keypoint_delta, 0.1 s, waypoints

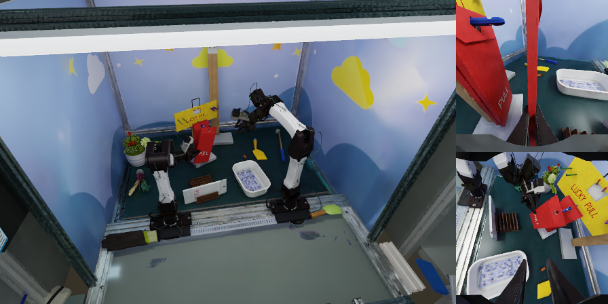R 49 720 1095, -72 69 10, -14 -28 95, 33. L -171 892 1127, 83 16 54, 54 3 -84, 9. Camera 1051, 0 62 78, 100 0 0

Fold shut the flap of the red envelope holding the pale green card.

R499501501500501495499499504 L495507507493505510501506495
